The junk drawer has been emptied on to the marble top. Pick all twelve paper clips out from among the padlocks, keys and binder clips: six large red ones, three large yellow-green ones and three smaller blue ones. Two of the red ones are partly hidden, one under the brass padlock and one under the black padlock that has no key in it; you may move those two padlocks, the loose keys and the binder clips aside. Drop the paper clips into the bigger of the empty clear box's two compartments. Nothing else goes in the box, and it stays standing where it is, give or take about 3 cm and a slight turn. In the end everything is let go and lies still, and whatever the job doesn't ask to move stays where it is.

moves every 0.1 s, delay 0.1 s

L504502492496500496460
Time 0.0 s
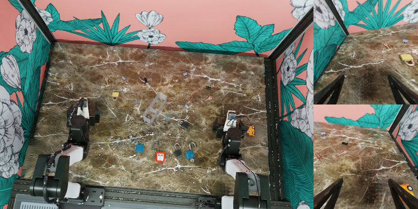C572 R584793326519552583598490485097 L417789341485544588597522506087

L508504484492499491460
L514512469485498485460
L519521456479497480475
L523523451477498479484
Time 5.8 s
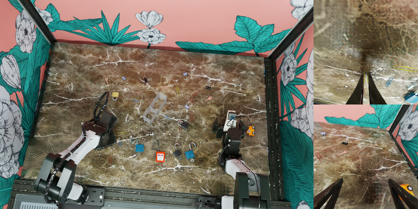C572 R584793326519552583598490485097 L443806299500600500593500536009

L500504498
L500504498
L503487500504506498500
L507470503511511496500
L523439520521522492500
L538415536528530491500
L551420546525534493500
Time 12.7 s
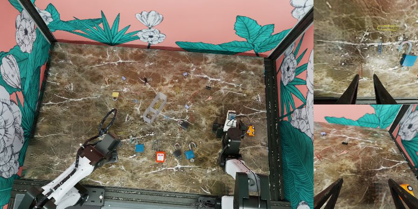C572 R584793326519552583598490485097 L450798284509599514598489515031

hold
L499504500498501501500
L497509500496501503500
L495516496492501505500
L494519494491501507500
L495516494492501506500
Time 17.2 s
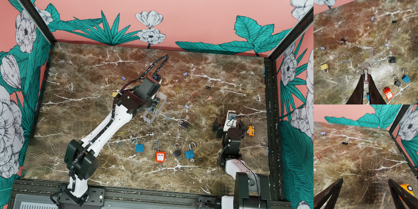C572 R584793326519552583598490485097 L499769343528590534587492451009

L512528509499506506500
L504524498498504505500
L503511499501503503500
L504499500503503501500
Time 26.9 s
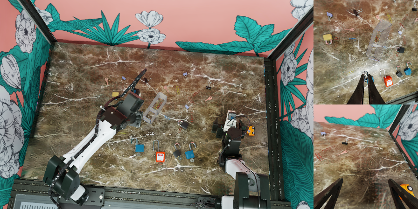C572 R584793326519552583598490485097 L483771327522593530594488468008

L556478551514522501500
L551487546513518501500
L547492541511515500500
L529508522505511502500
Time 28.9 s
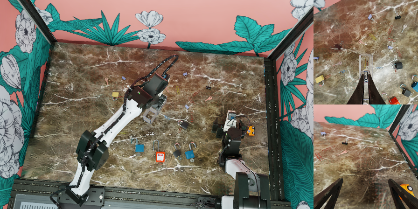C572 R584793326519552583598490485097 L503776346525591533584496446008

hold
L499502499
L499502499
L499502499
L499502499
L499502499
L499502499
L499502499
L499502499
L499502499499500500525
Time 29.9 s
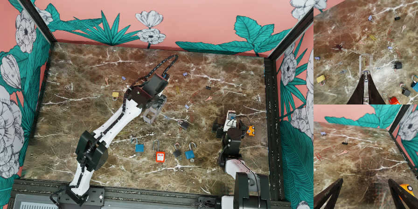C572 R584793326519552583598490485097 L502776346525591533584496446008

L499502499499500500525
L500502499499500500514
hold
hold
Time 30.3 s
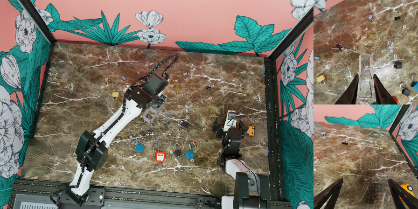C572 R584793326518552583598490485097 L502776345525591532584496446032

hold
L501481503508508498500
L502460505515516496500
L487457495519527499500
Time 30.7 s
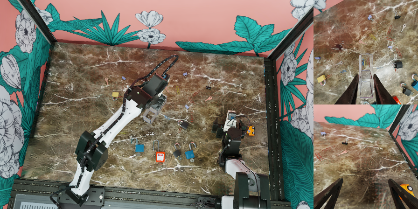C572 R584793326518552583598490485097 L502775345526591533581499441032

L475459486521535503500
L459484474517536508500
L451506471513535512500
L450526469509533514500
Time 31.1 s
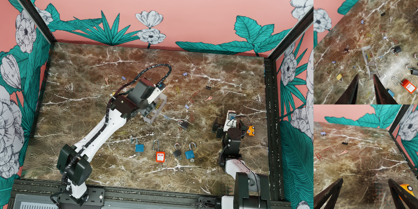C572 R584793326518552583598490485097 L486768334530588536555515418032

L453535470507533514500
L456541471504530512500
L457545471501528511500
L465551475496522509500
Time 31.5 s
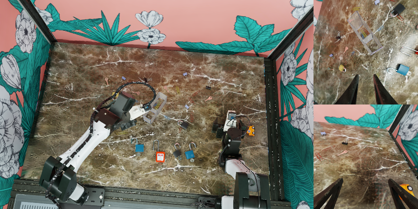C572 R584793326518552583598490485097 L471780323525592529531521407032

L472557478492517509500
L482548482489512507500
L488542482487508506500
L494528487490505503500
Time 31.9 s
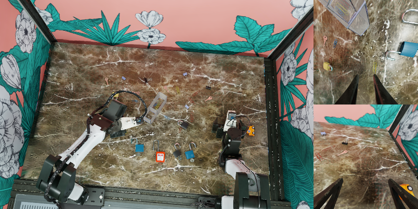C572 R584793326518552583598490485097 L463793317519596518517515403032

L496519489492503502500
L497514491494501500500
L497513491494501500500
L498513492494500500500
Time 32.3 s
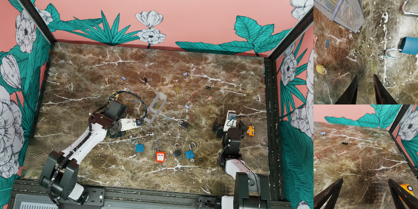C572 R584793326518552583598490485097 L462795316518597516514514402032

L498512492494500500500
L498511493494500500500
L498508494496500500500
L499504496
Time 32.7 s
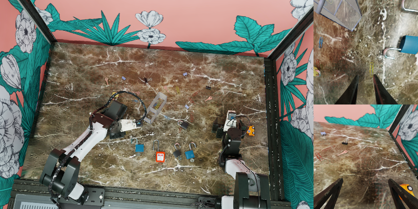C572 R584793326518552583598490485097 L461798314518598512514509401032

L500501498
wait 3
L500504500499500501500
L500509499497500502500
L499516497495500503500
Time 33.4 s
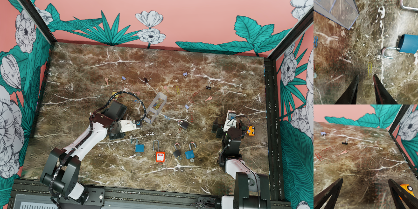C572 R584793326518552583598490485097 L461799313518598510514507401032

L498518496494500503500
L499515497495500503500
L500511498496500502500
L500507500
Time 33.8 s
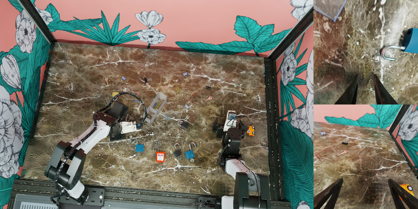C572 R584793326518552583598490485097 L460806311514599502514500401032

L501505501499500501500
L501504501
L501503501
L501503501
L501503501
L501503501
L501504501
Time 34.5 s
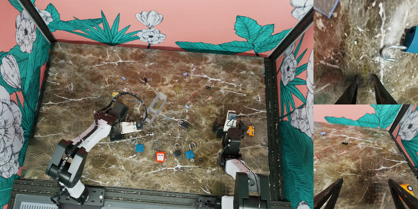C572 R584793326518552583598490485097 L460806311513599501514499401032

L501503500
L500503501
L500503501
L500503501
L500503501
L500503501
L500503501
L500503501500500500476
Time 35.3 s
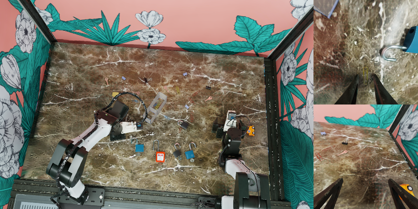C572 R584793326518552583598490485097 L460806311513599501514499401032

L500503501500500500476
L500503498499500500488
L499503496
L499503496
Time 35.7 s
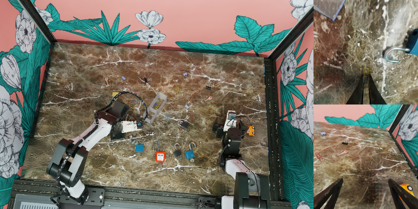C572 R584793326518552583598490485097 L461806312514599502514501401009

L499503496
L501482500502491499500
L503461505505482498500
L510431512509470494500
L517404521514462491500
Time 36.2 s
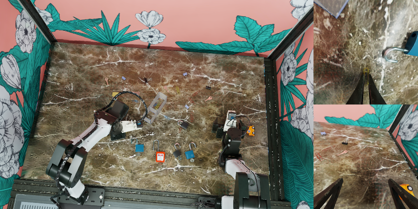C572 R584793326518552583598490485097 L461801312514599504526500403009

L531401531514461489500
L539413534510462489500
L546435537503464490500
L549451539499464491500
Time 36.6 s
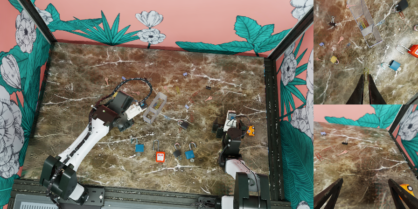C572 R584793326518552583598490485097 L478770327524594525560506420009

L553472542497467492500
L554483544498469492500
L551492542500475493500
L548496541502479493500
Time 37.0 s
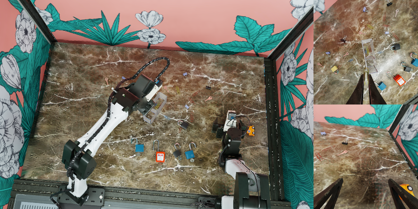C572 R584793326518552583598490485097 L496768341525593527576498435009

L527515523499485499500
L509533507495490504500
L496526497495493505500
L495510499498495504500
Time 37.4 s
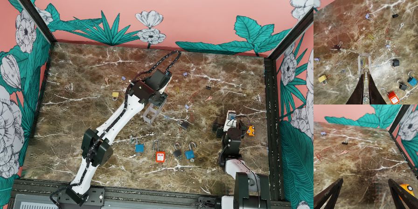C572 R584793326518552583598490485097 L503779345521595523583495444009

L497495501502497501500
L499488503504498500500
L499487504505498500500
L499487504505498500500
